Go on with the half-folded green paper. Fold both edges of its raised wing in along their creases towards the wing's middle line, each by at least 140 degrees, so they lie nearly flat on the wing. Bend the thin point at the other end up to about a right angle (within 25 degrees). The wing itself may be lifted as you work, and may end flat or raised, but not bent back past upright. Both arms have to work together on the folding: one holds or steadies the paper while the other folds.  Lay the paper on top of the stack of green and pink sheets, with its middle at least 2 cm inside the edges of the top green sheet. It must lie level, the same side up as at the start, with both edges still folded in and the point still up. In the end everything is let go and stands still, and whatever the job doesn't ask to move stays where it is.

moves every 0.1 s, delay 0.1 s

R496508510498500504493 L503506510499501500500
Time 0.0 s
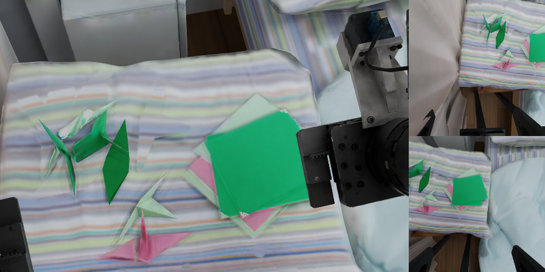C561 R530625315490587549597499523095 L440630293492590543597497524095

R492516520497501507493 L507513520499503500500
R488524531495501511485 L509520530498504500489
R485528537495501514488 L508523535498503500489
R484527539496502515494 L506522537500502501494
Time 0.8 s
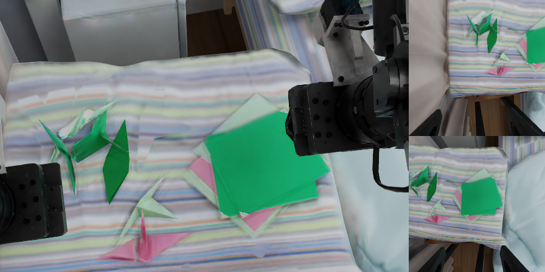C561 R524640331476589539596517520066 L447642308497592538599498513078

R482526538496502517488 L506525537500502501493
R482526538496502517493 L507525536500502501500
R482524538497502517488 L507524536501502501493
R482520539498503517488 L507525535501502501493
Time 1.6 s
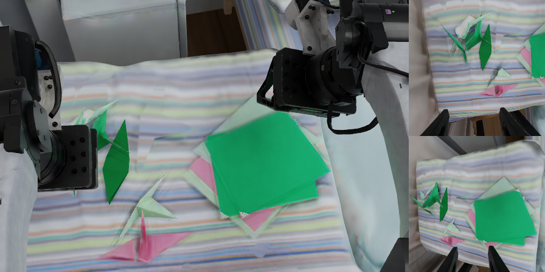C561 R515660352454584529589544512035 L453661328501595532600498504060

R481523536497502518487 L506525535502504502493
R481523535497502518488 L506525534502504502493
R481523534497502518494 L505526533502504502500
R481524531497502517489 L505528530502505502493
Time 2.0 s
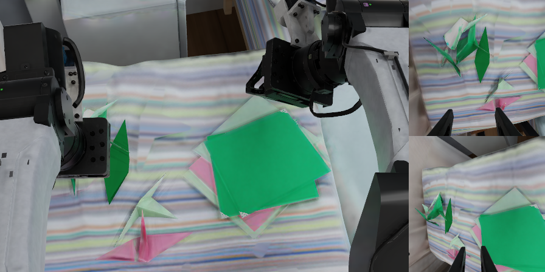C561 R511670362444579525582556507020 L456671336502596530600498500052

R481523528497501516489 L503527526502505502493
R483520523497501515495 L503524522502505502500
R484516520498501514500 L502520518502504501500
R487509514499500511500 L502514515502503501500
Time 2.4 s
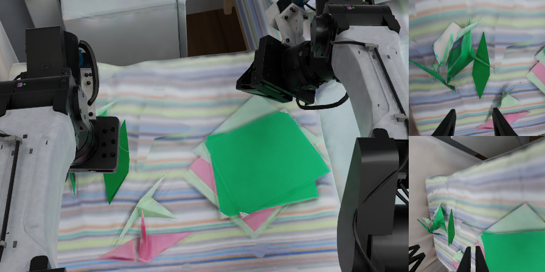C561 R507680370436573523575566502007 L457681341503596528600498496045

R489507510499500510493 L501512512502503501495
R490505508500500509493 L501512509502503501495
R490507507499500508500 L501512507501503501500
R491509505499500508500 L501514505
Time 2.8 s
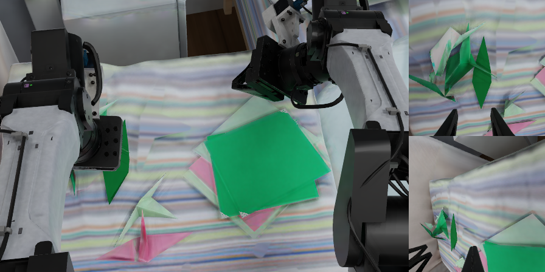C561 R505683373431569523571570500000 L457684344502595530600499494041

R491511504498499507500 L501516503
R491511503498499507500 L501517502498502501500
R491511502498499507500 L502517501498503501500
R491508503499499506500 L502515501
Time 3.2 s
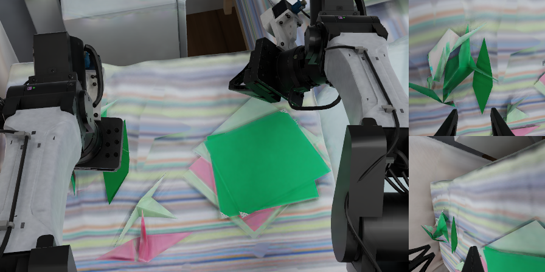C561 R504685374429567523569573499000 L457686345502595530600500493041

R492505502499499506500 L501511501
R493504500499499505500 L501509501
R493504499499499504500 L501508501
R494504499499499504500 L501508500
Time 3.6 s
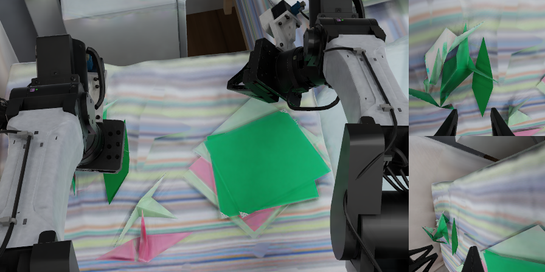C561 R504686375428566523567574499000 L457688345503595530600500492041

R494505498498499504500 L501508500
R494505498498499503500 L501507500
R496506497498499502500 L500505499
R497503498 L500502499
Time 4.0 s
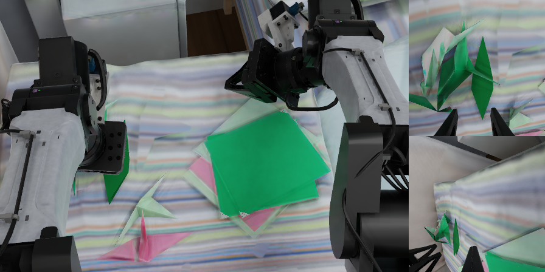C561 R502687375427564522565576499000 L457689345503596529600500491041

hold
hold
hold
hold
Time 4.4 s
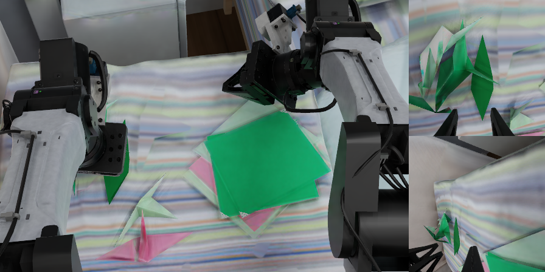C561 R502687374426563521565576498000 L457690345503596529600500491041

L504505502500499500505
L508511503500499500505
L509517504500499500505
L508520504
L504518504
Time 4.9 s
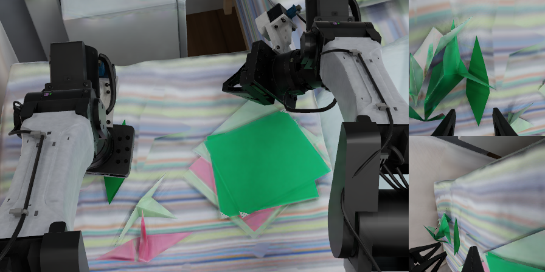C561 R502687374426563521565576498000 L459692346503596529599500489046

L501510504501497499500
L499507504501497499500
L499507504501497499500
L499509504500497500500
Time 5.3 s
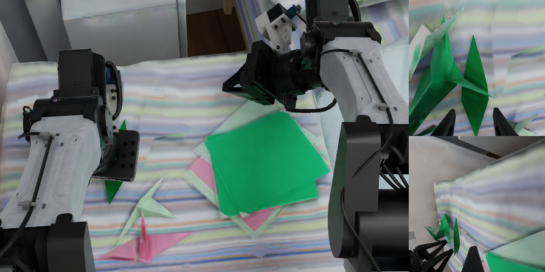C561 R502687374426563521565576498000 L461697346503596529599500489047

L500511502500497500500
L500511502
L500508502
L500505502
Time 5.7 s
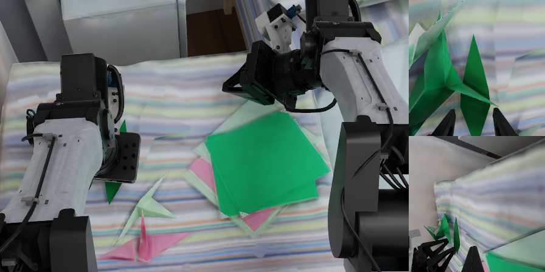C561 R502687374426563521565576498000 L461699347503596529599500489047

L499503501
L499502500
L500502500
L500502500
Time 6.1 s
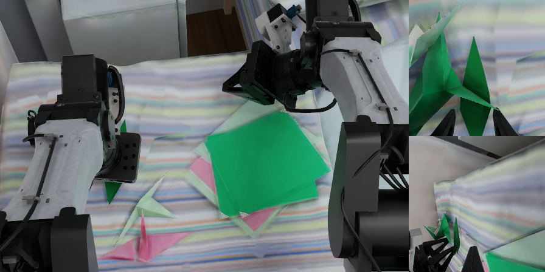C561 R502687374426563521565576498000 L461700347503596529599500490047

L500502500
hold
hold
hold
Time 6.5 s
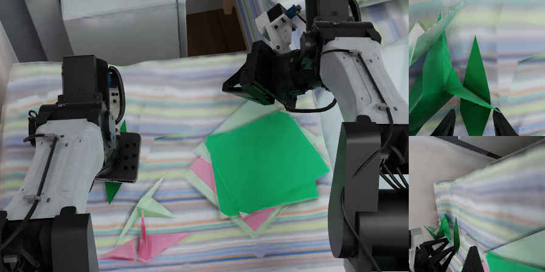C561 R502687374426563521565576498000 L461700347502596529600500492047

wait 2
L500502500
L501504499
L501506499
L500507499
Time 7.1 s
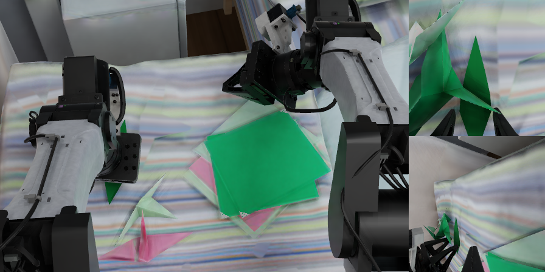C561 R502687374426563521565576498000 L461701347502596529600500492047

L500507500
L499507501
L499506501
L500508499
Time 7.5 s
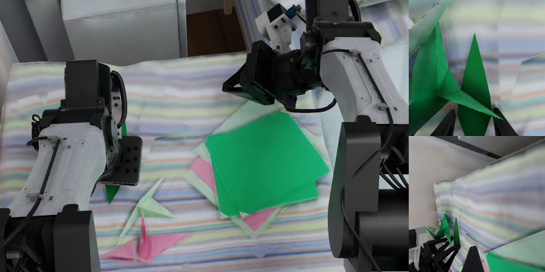C561 R502687374426563521565576498000 L461702347502596529600500492047

L500508498
L500500500500500500500
L500500500
hold
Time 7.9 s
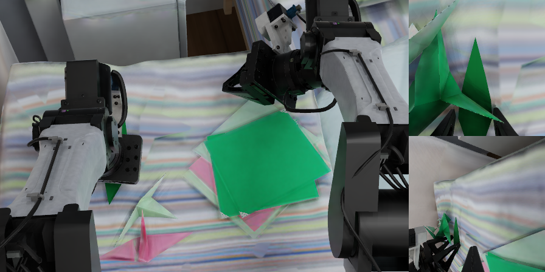C561 R502687374426564521565576498000 L461702348502595531600501492047

hold
L500501499500500500486
L500501499500500500486
L500501499500500500492
L500501498500500500494
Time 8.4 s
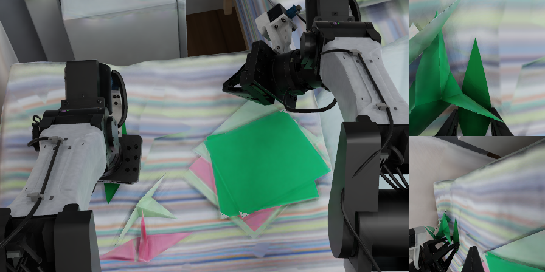C561 R502687374426564521565576498000 L461702348502595531600501492039

L500501499500500500494
L500501499500500500494
L500501499500500500504
L500501498
L500501498
L501501498
L500497497498500499500
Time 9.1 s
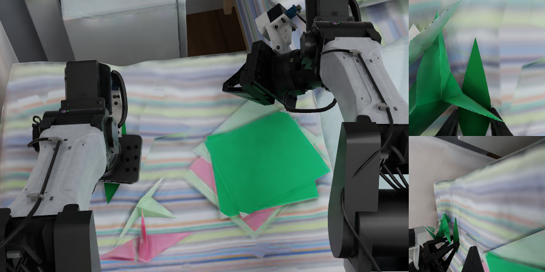C561 R502687374426564521565576498000 L461702348502595532600501492039

L500493495497500499500
L498491484497506499500
L496489473497512499500
L495488460497517499500
L491487452497520499500
L492486467499516499500
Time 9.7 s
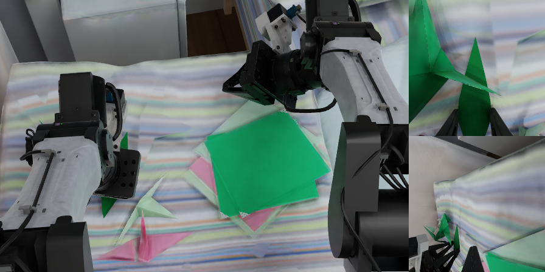C561 R502687374426564521565576498000 L460702341505596529599500483039

L494483473501514500500
L497479477503513500500
L499478479503511499500
L500471487504508499500
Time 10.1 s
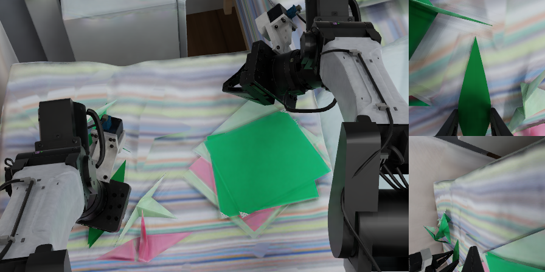C561 R502687374426564521565576498000 L458702330508597525596499472039

L502465494504505499500
L507461497504504499500
L510459499503503499500
L508466502503503499500
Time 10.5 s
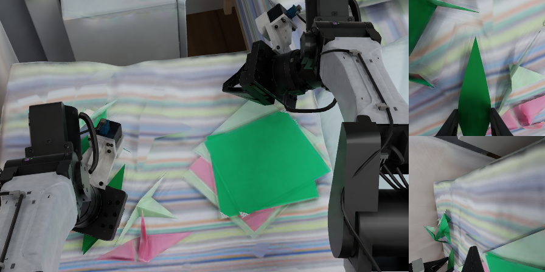C561 R502687374426564521565576498000 L458696326509596525595499469039

L506472504503502499500
L503478504503502499500
L502479504504501499500
L502479506504501499500
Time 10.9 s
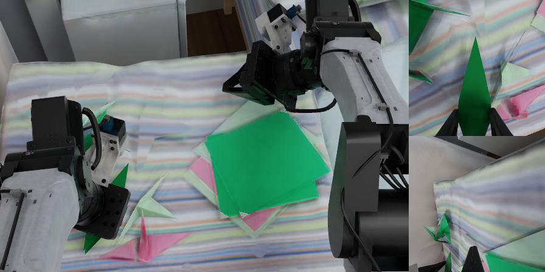C561 R502687374426564521565576498000 L460694326509597524595499468039

L501479506505501499500
L501480506505501499500
L501487504503501499500
L501494502
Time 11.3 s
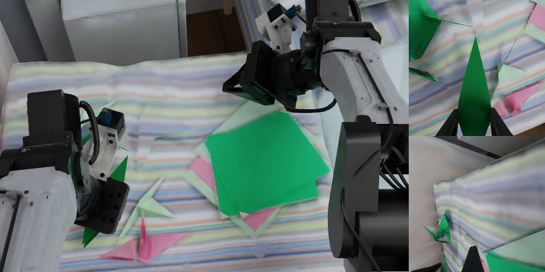C561 R502687374426564521565576498000 L460689327510596527595500468039

hold
L500504498
L500504499
L500503499
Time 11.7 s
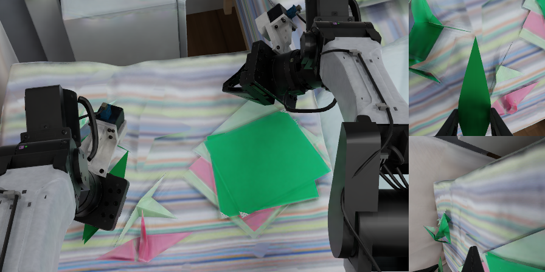C561 R502687374426564521565576498000 L460688328510596528594499467039

L500503499
L500503499
L500503499
L500503500
L500503500
L500503499
L499503499
L499503499
L500503500
L500503500
L500502500
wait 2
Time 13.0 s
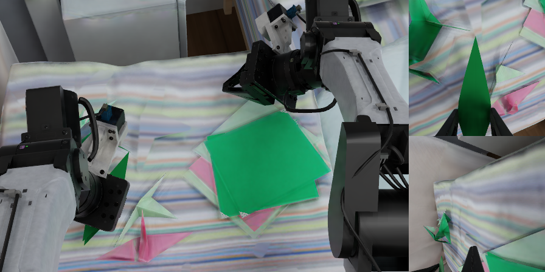C561 R502687374426564521565576498000 L460689327510596527594499467039

hold
R504501501 L508497509
R507503501 L515494518
R509504502 L523492529502500500500
R509505502 L526491534
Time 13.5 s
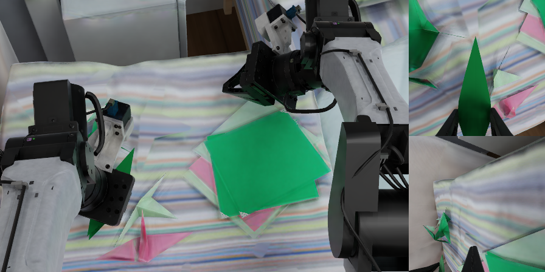C561 R502687374426564521565576499000 L463688331511596527594499465039

R510506503 L522492531501497500500
R510508503 L520495531500496500500
R510509503 L520497531499495501500
R509509503 L519499529499495501500
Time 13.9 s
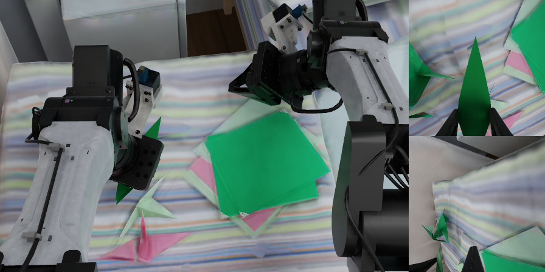C561 R504688374426564522565576499000 L471687342512595529593499463039

R506507502 L520502530499496501500
R504505501 L519505530499496501500
R502504501 L517507530500496501500
R501504501 L516513528499496501500
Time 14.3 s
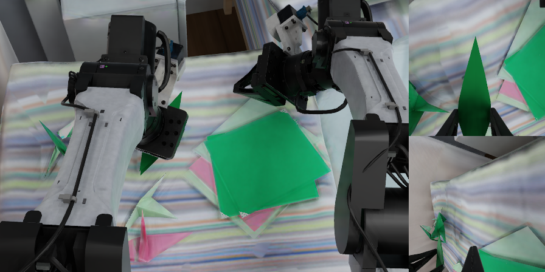C561 R506689375427564522566575499000 L479688354512595530593500463039

R501504502 L513517525499496501500
R501504502 L510518523499496501500
R501503501 L506514516499496501500
R501502500 L503512512499496501500
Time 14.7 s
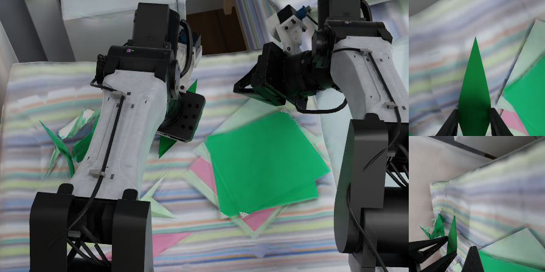C561 R506689375427564521566575499000 L484694362513595530593499464039

L501510509500496501500
L501510508500497501500
L501511507
L501509509
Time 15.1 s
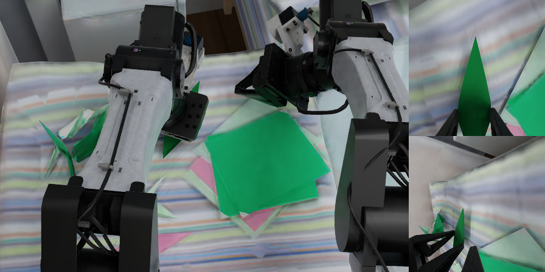C561 R507690375426564521565576498000 L485698364512595528594498465039

L501506508502497501500
L500504508502497501500
L500504508503498501500
L500507507502498500500
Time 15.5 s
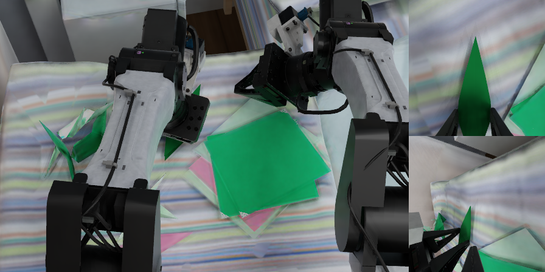C561 R506689375426564521565576499000 L485701365512595527594498465039

L499506506502498500500
L499506504
L498505504
L498505503
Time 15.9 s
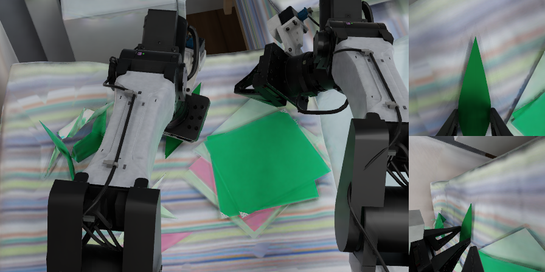C561 R506690375426564521565576499000 L485701366512595529594499465039

L498505502
L499505502
L498504501
L498503500
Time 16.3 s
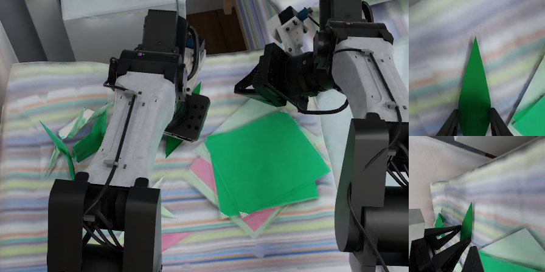C561 R506690375426564521565576499000 L485702366512595529594499465039

L499502500
hold
hold
hold
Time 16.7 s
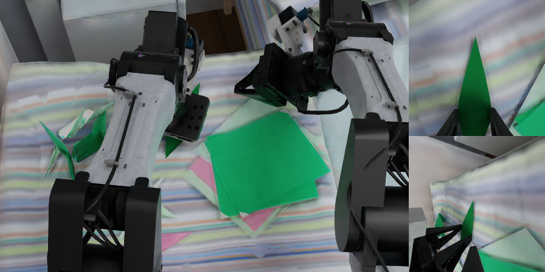C561 R506690375426564521565576499000 L485702366512595530594499467039

hold
L500501499500500501514
L500501500500500500509
L500494499500500500505
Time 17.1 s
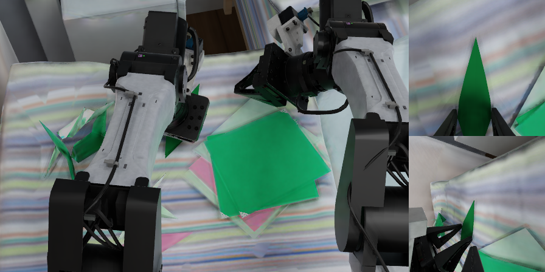C561 R506690375426564521565576499000 L485702366511595530594499467046

L499486497
R492502498 L498479492502500499500
R484504497 L496472488505500498500
R480506495 L494469482507500497492
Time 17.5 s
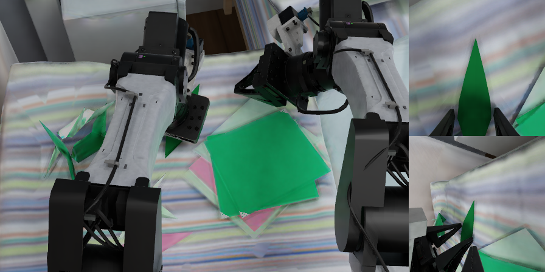C561 R506690375426564521565576499000 L485702366511595530594500467048

R477505495 L495466484509500497492
R480499497 L496464494511500496495
R489492502503502499500 L497465504512500496500
R494489503503503499500 L498467507512501496489
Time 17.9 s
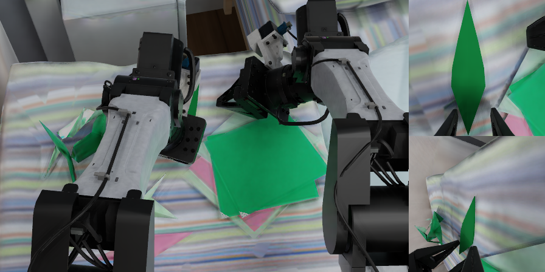C561 R499695372425563517564577497000 L484701357511595530594499467041

R496487504504503499500 L498470504511501496490
R494488502504502499500 L498471501510501497494
R492487501504502498500 L498470502511501497500
R490485502504501498500 L498469503511501497500
